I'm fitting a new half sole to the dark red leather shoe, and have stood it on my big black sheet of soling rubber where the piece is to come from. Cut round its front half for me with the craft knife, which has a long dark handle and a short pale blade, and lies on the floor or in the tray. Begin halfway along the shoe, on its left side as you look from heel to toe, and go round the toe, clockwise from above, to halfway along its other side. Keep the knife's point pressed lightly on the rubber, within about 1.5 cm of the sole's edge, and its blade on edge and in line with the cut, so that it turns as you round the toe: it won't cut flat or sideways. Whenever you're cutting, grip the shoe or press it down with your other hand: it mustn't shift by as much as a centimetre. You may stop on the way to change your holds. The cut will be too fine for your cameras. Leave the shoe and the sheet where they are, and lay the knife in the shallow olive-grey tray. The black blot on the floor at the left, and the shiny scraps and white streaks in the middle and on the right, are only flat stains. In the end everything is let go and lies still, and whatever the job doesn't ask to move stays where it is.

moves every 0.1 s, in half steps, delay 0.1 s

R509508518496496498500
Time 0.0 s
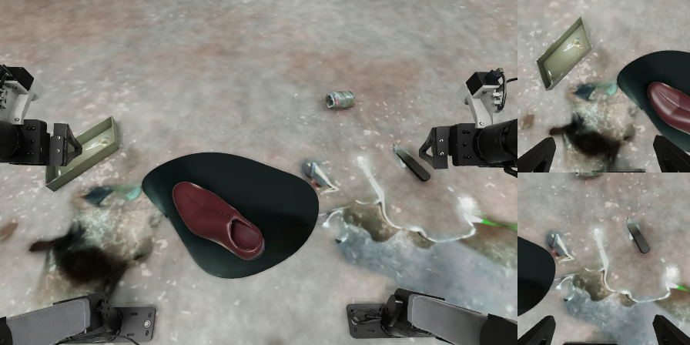C562 R589607319499589546600500503092 L408607319501590544600499500092

R516514535492492494500
R527524559488486493500
R533526571487482489500
R531516559491484488500
R535518556491484488500
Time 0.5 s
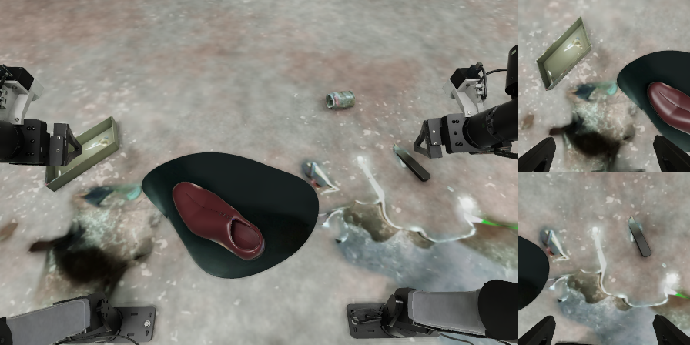C562 R592614329498593535599499510092 L408607319500590544600499500092

R539520558491482488500
R538520552492484490500
R538532550490484490492
R538538550488482491492
R536532546490482490495
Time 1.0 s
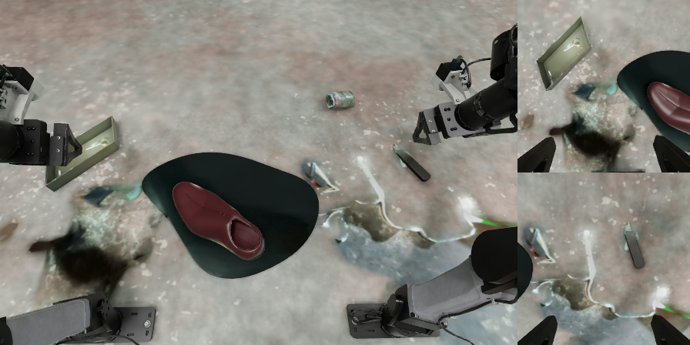C562 R598621340498596529598496520085 L408607319500590544600499500092

R538542546488482491492
R540548542486482491492
R538544540488482493495
R540552538486482493491
R542558536486480495492
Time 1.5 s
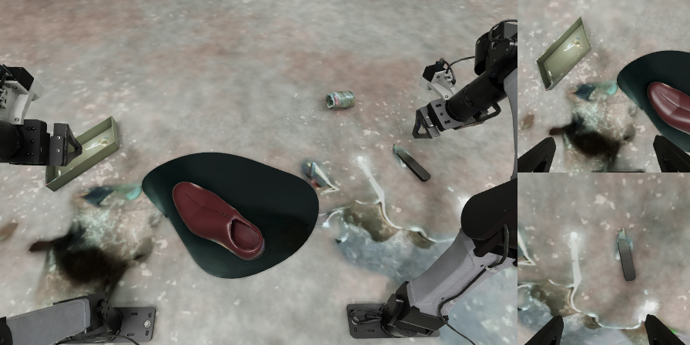C562 R604631350499598520595495531073 L408607319500590544600499500092

R540556532486482495500
R539564530484480495492
R537566528484480497492
R535566526484480497495
R535570518484482499500
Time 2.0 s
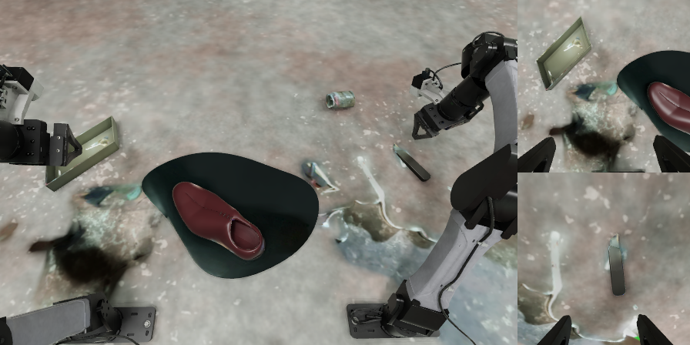C562 R611645358498599512591496542062 L408607319500590544600499500092

R531564511484484499500
R526556507488486499500
R522546507490488498500
R518536505492490498500
R516532505494492498500
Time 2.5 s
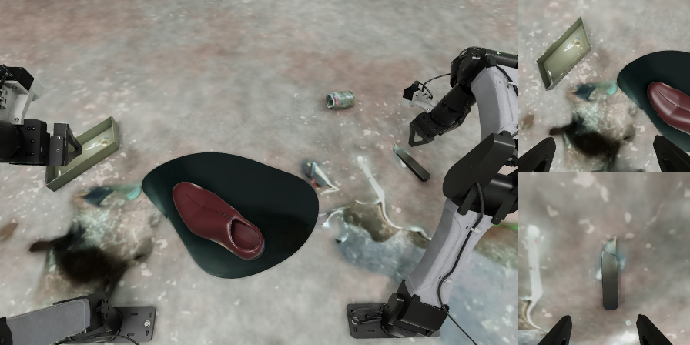C562 R614655360498600504587500549062 L408607319500590544600499500092

R514530501496494498500
R514526499
R512530495494498498500
R510532492492498500500
R510534492490498500500
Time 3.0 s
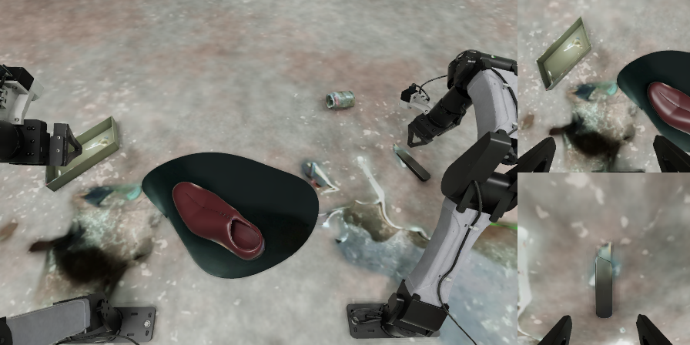C562 R615658362499600506586498551062 L408607319500590544600499500092

R508540490490498500500
R507536488490498500500
R507528488490500500500
R507522488492500500500
R507520488492500502500
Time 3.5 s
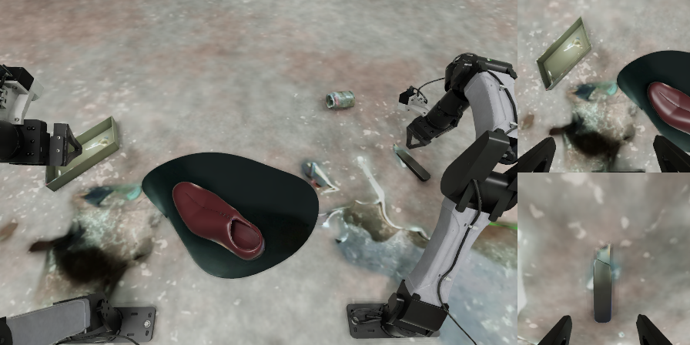C562 R616661362499600505585498552062 L408607319500590544600499500092

R505520488492500502500
R505520486492500502500
R503518488492500500500
R502512492494500500500
R500506494
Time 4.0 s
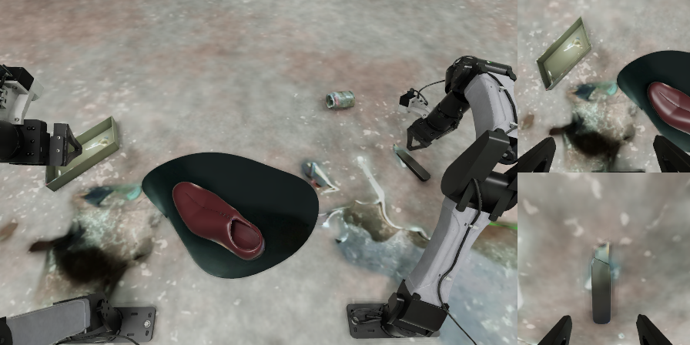C562 R617663362499600503585500552062 L408607319500590544600499500092

R498502496
R498498496
R498498496
R498498496
R498498496
R498498496
R498498496
R498496498
R498496498
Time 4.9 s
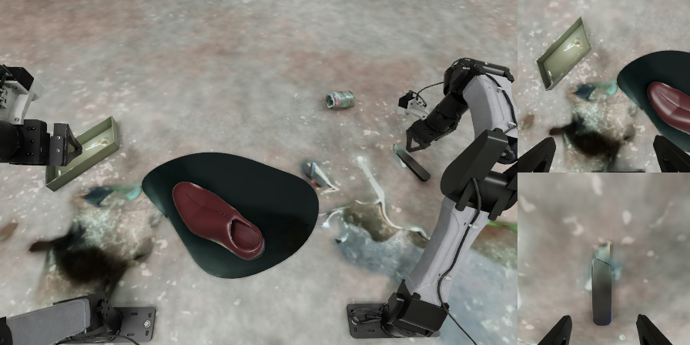C562 R617663361499600502585500552062 L408607319500590544600499500092

R498496498
R498504498502498500500
R496512498506498498500
R498532500504498498500
R503528514510498496500
R509516530516498495500
R509512530516498495500
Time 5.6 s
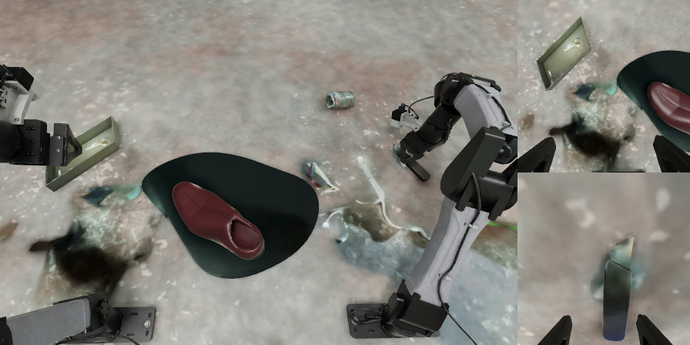C562 R615673357496600495585506552062 L408607319500590544600499500092

R507512528514498495500
R507514526514498495500
R505514524512498495500
R505510524512498495500
R507506524512498495500
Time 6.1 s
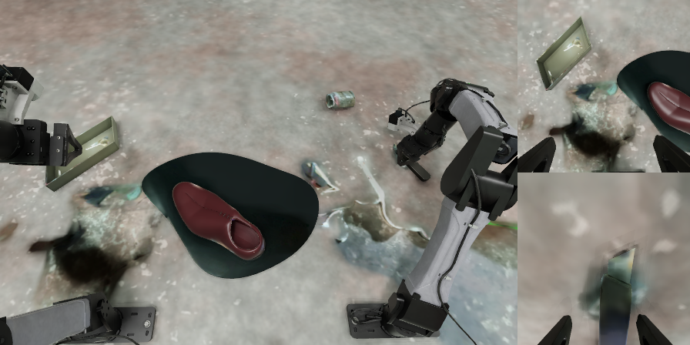C562 R615677358497600497585504553062 L408607319500590544600499500092

R507508522510500498500
R505510520510500498500
R505510520510500498500
R505514518508500498500
R505508520508498498500
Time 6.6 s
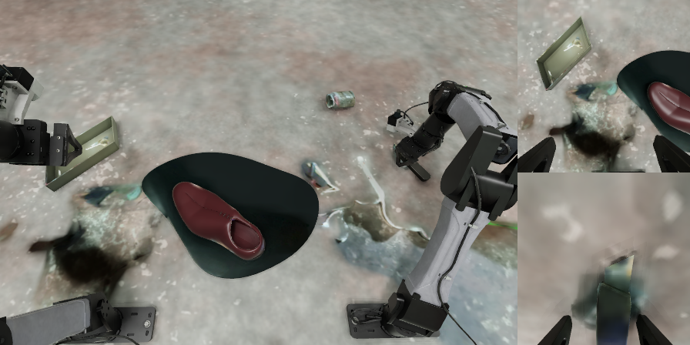C562 R616679358498600498585503553062 L408607319500590544600499500092

R505504520508498498500
R503504518508498498500
R503504516508500498500
R503504516506500498500
R503502514
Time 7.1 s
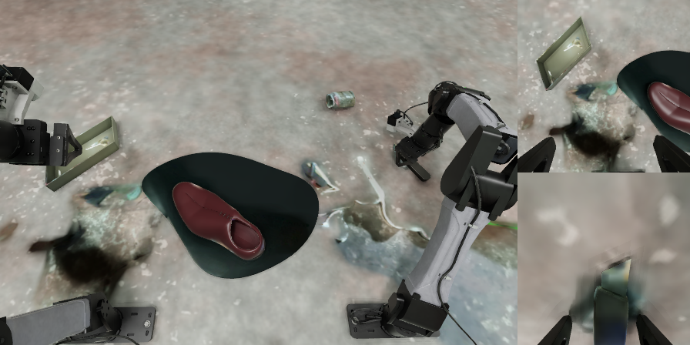C562 R616680359498600499585502553062 L408607319500590544600499500092

R503500512
R502500508
R502500506
R502500504
hold
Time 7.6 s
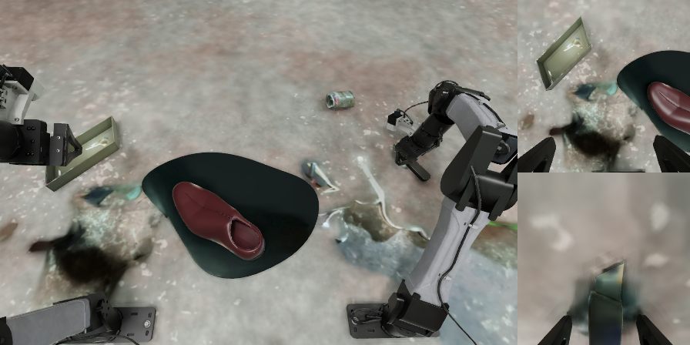C562 R616680360499600501585501553062 L408607319500590544600499500092

hold
hold
hold
hold
hold
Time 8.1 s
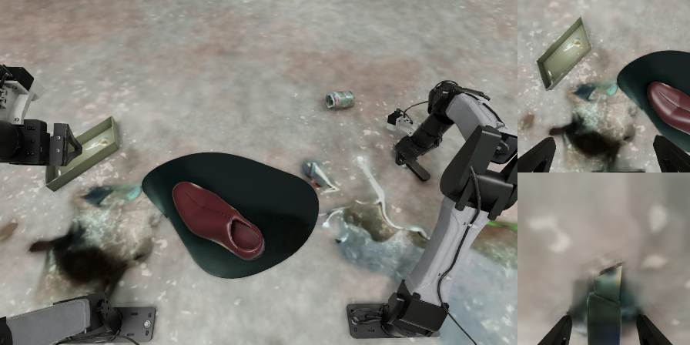C562 R616680361499600501585500553062 L408607319500590544600499500092

hold
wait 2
R500500498500500500460
R500500498500500500460
R500500498500500500460
R498500498500500500472
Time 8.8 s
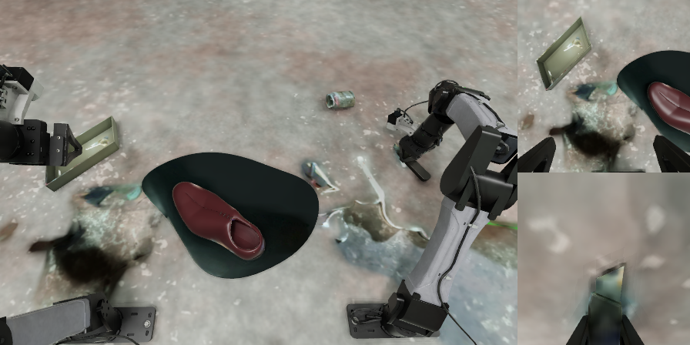C562 R617680361499600501585500553028 L408607319500590544600499500092

R498500498500500500473
R500500498500500500473
R500470498502500500490
R500440498504500500490
R498416498506500498490
R484396499506500504490
R468384497506502508490
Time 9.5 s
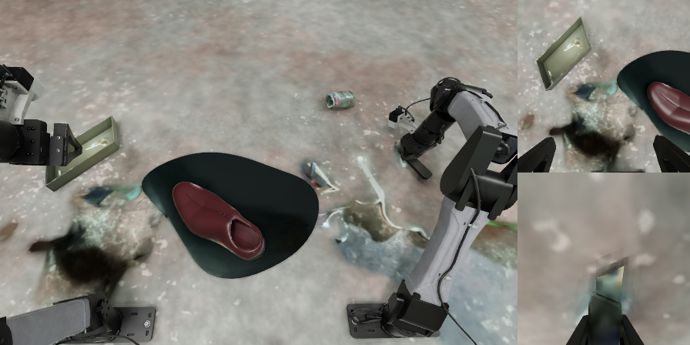C562 R617676362499600502585499553028 L408607319500590544600499500092

R465380488504504510490 L526498503506496490500
R459382480503506512490 L550496508511494481500
R457414478503516518490 L573498511511486471500
R459444480503524520490 L583492512510478465500
R443446483507532528490 L585486512512472459500
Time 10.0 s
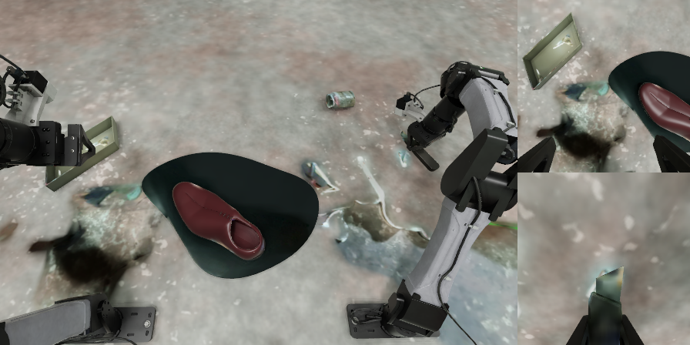C562 R615666362497600504587501549028 L414609320505590544600493502092

R427438483510538534490 L583486512512470457500
R413422486514542537490 L581486512514470457492
R406410494518544539490 L579480512516472457492
R396408499520546539490 L581478514516472455492
R392412505520546541490 L581474516516470455495
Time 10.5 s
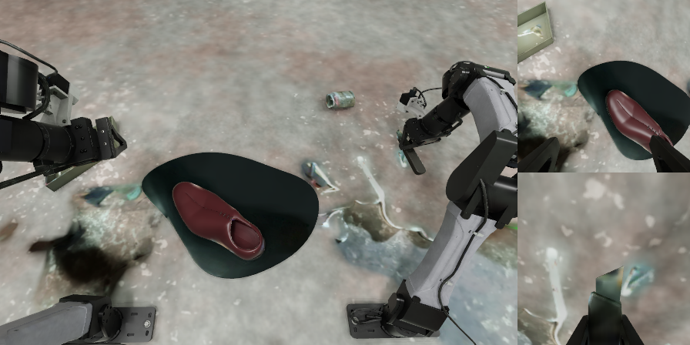C562 R605660358482598508595515528028 L429611321516586548595474516084

R392416507522544541490 L585474516516470455493
R394416511522544539490 L585474516516470455495
R419428514519534531490 L557474515514474465500
R419426516521534531490 L553470518514472465500
R414426512522536533490 L555470519516470465500
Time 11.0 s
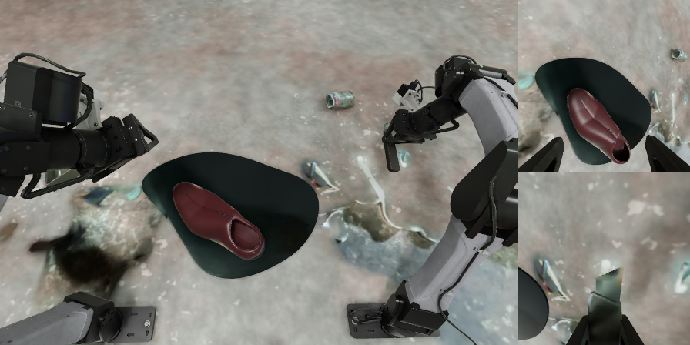C562 R588651358468593520595532504028 L446611322529579554583452527077

R422434508519530529490 L551472516517474469500
R416422510523530531490 L553470516517472467492
R413418514526532533490 L557468519518468465492
R424428511521528529490 L549468516517474469500
R418422512524530533490 L551468518517472467495
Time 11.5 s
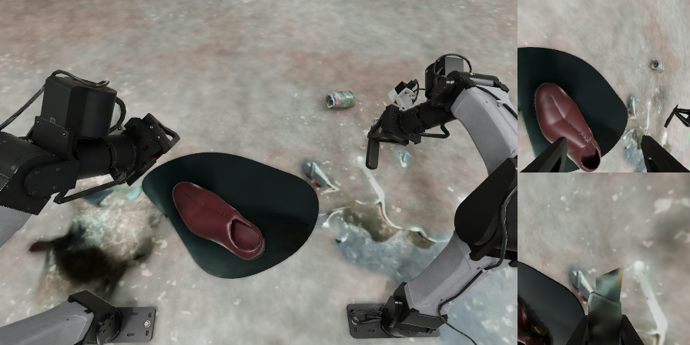C562 R575645356462587530589543488028 L459612322535573559572439534069

R415420514526534535490 L553466520518468465495
R426428509521528531490 L547468516517474469500
R420418512524528533490 L549468516519472467500
R419414516528532537490 L551466520518468465500
R430426509524526533490 L545470516517474469500
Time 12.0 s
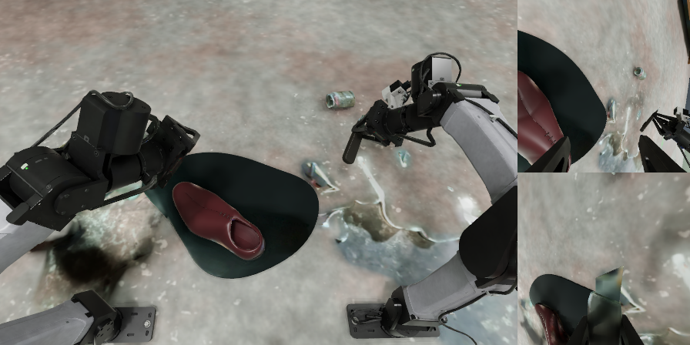C562 R563640355458581542579555474028 L470612323537565566557428539065

R424418508526528535490 L547470518516470465492
R423412514528530537490 L551474524516466463492
R434422511525526531490 L547480518515472469500
R430416509528528533490 L551480520514470465500
R430414511530534535490 L551476522516464461500
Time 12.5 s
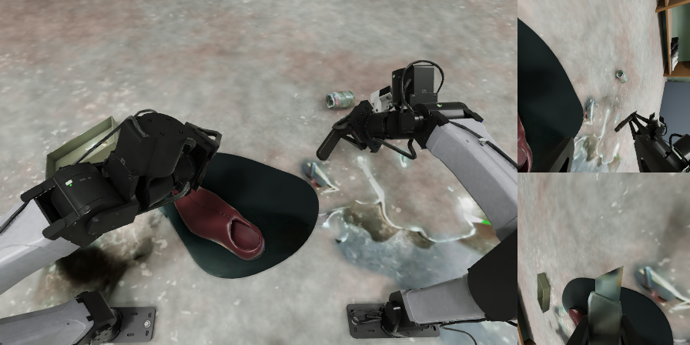C562 R549634353453572551565567465028 L480612323538556574541418541057

R444422511527530531490 L543476518515470467500
R436414511530532535490 L543478520514468463500
R437408513532536537490 L543476520516464459500
R448416510529530531490 L535478516514470465500
R442408507532532537490 L537482516514470463500
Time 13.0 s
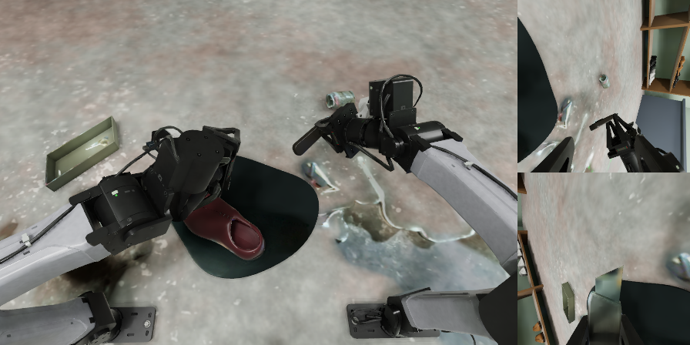C562 R536631350453564561549577458028 L492612324536545582520411540057

R446404510534536538490 L529480519514468463500
R456412508532530535490 L525480515513474467500
R454408506534528536490 L521484513511478473500
R466408510534528534490 L513482513509480478500
R466408506534526534490 L513484511509482480500
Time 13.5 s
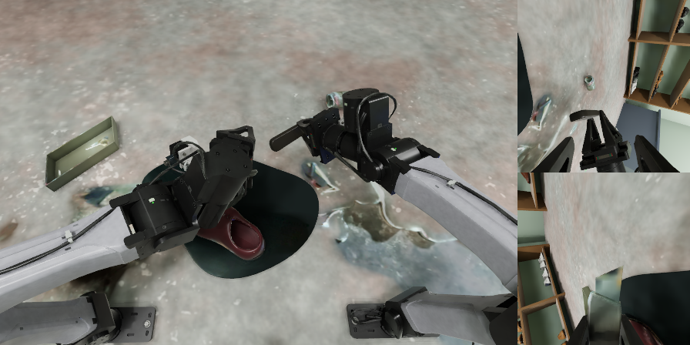C562 R526628348456555571532584456028 L497612326531536588503407537057

R468408505532522533490 L512488509507484482500
R480410507529518531490 L508484510507488484500
R486414507529518527490 L506484508507490488500
R486418505527514525490 L504484508506492490500
R484420501527512525490 L504486508506492492500
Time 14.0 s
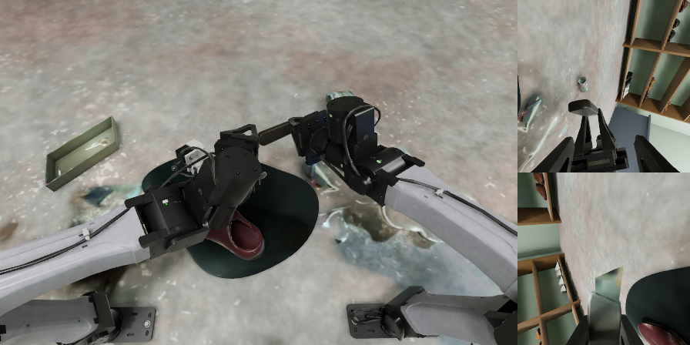C562 R521625348459548577522587457028 L498612327529533590496407536057

R484420501527512525490 L506488508506494492500
R484422499527512525490 L506486508506494492500
R486422499527510525490 L504486508506494492500
R490424500525508523490 L502486506506494492500
R496424502525508521490 L502486506504494494500
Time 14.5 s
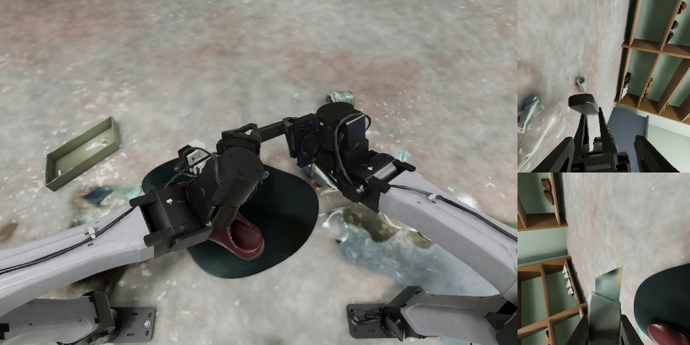C562 R518624347460545580516589458028 L499612327529533590495407536057

R498426504523506519490 L502486504504494494500
R498428502523504517490 L500488504504494496500
R498430500523502517490 L502486504504496496500
R498428500523502517490 L502484502504498496500
R496434502521502515490 L504486500
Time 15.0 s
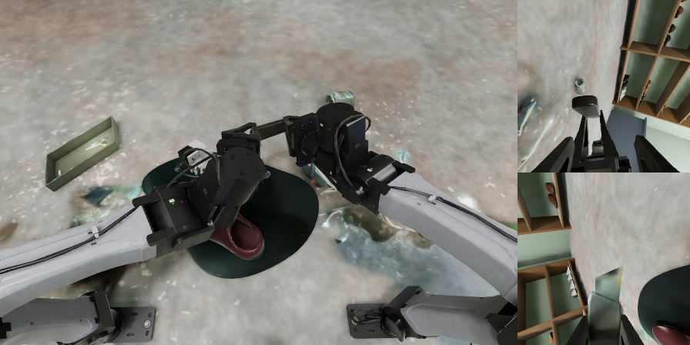C562 R519621347460541582513591461028 L499612328527532591493406535057

R496448504517502513490 L504488500
R496470504510502508490 L504492500
R498486504506500504490 L502496500
R498496502
hold
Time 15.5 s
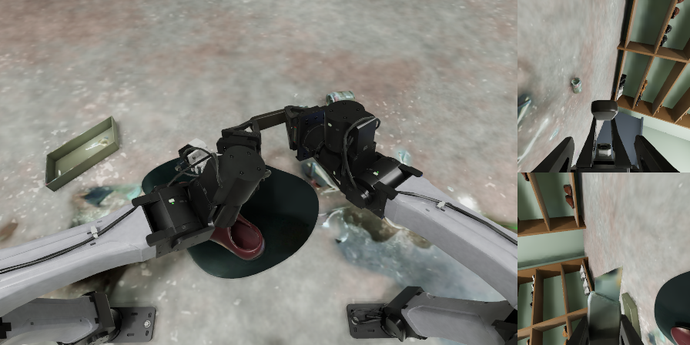C562 R518615348459532585507594468028 L499610328527530591491406533057

hold
R500506498
R500506498
hold
hold
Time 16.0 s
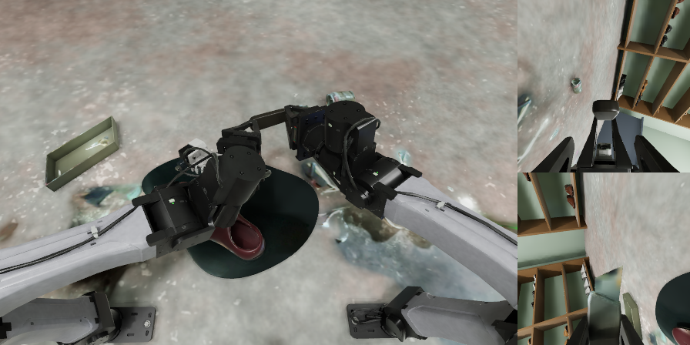C562 R518615348459532585507594468028 L499610328527530591491406533057

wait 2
L509486512502506500500
L517474523506512500500
L524482543506512502500
L523496555504510504500
L516508551502506504500
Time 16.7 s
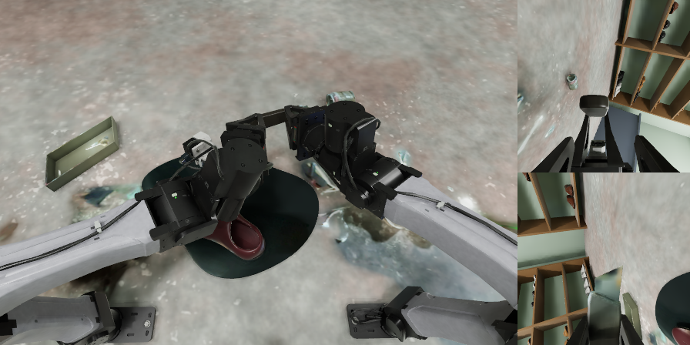C562 R518615348459532585507594468028 L503608332530528591491406532057

L514510543502506504500
L514504537504508502500
L509496532504506502500
L503502526
L499508518502502502500
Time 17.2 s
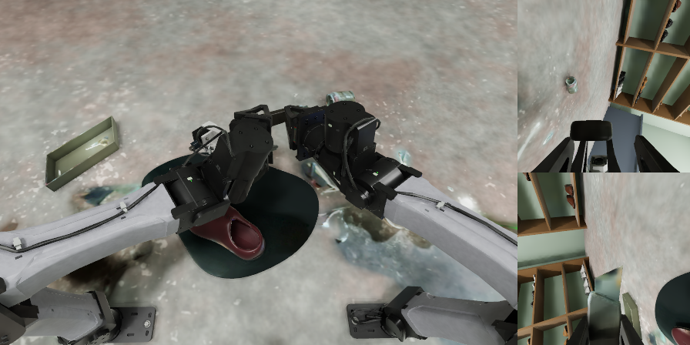C562 R518615348459532585508594468028 L505611338530529591492406532057

L495512514
L493520514498500504500
L491524514498498506500
L491528514496498506500
L491524516498498506500
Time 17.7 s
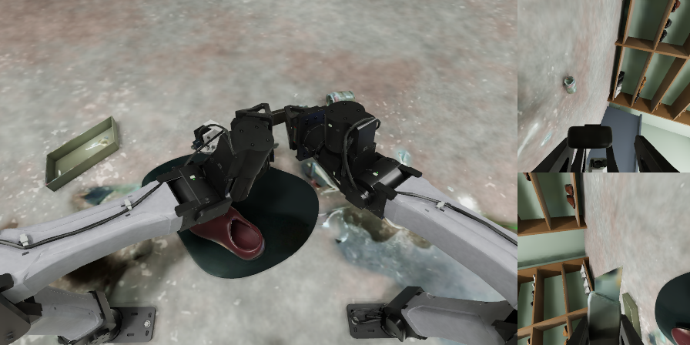C562 R518615348459532585508594468028 L505612339530528591492406532057

L489520517
L489514517
L489512515
L491510512
L490510510
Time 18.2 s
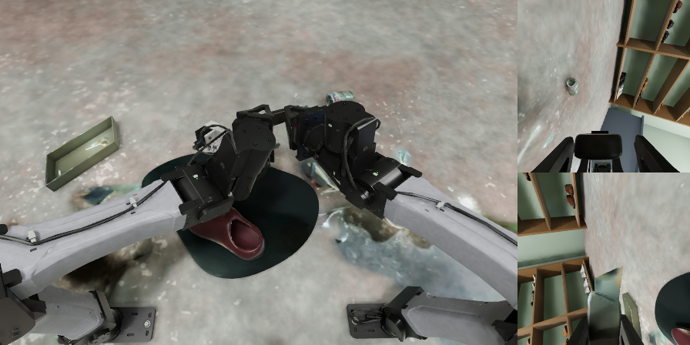C562 R518615348459532585508594468028 L505613340529529591492406532057

L490510510
L490510510
L490510508
L496512504
L498512500
L500512498
L500510498
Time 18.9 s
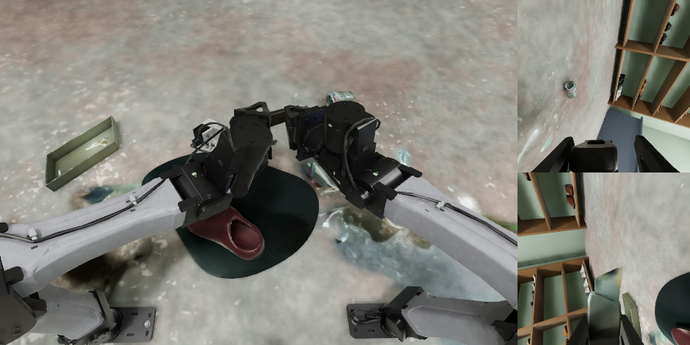C562 R518615348459532585508594468028 L504614342528529592493405532057

L500506498
L500502500
L500502500
hold
hold
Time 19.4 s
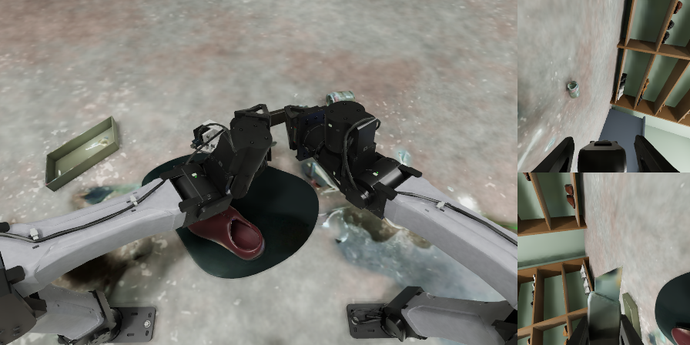C562 R518615348459532585508594468028 L504614341528529591493406532057

L500500500500500500460
L500500500500500500460
L500500500500500500462
L500498500500500498470
L500498500500500498470
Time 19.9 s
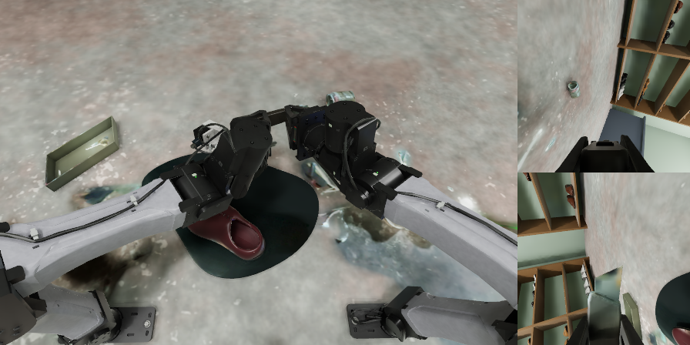C562 R518615348459532586508595468028 L504615341528530591494406532031

L500498500500500498470
R500502500498500500526
R500502500498500500526
R500502500498500500522
hold
R500504502 L500496500
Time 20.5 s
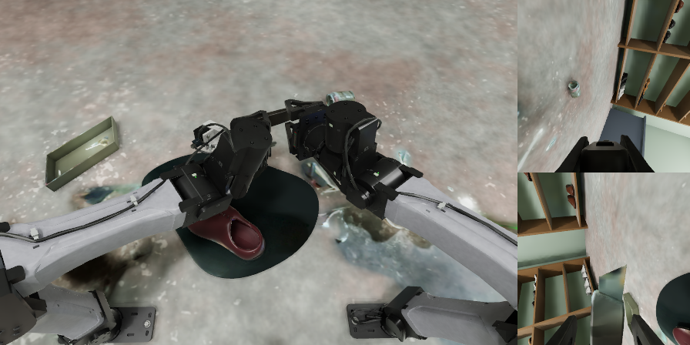C562 R518614348459532586507595468052 L504615341529530591494406533031

R500504502
R505512486494500496500 L500496500
R513518471490498494500
R516504455492494492500 L475502487498502508490
R515494443496488492500 L451508474495506516490
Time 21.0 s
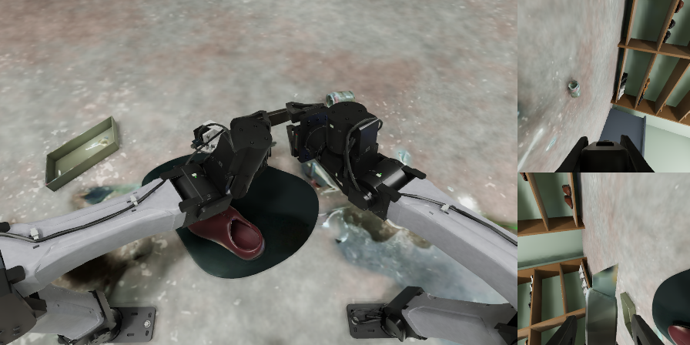C562 R520614345460535585509594466052 L504615341529530591494406533031

R510500451493480484500 L424506463497514524490
R502514462489472476500 L410482458501524528490
R497526478487476477500 L432466467505522520490
R493526480489474476500 L457460476511526518490
R489522480493474478500 L477468481513530519490
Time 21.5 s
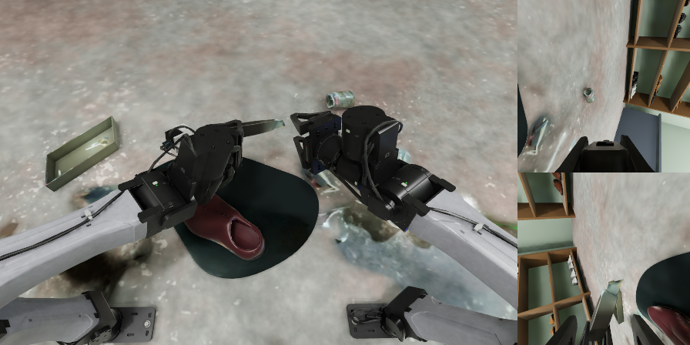C562 R521615337453542577522591464052 L489616337531535588508406534031

R483526477489466472493 L467486470511534528490
R477528475487462471493 L456482460513536529490
R469532475484458467488 L452480448515538531490
R463548474480458465492 L453482442516540535490
R455562470476458461488 L457494438516542539490
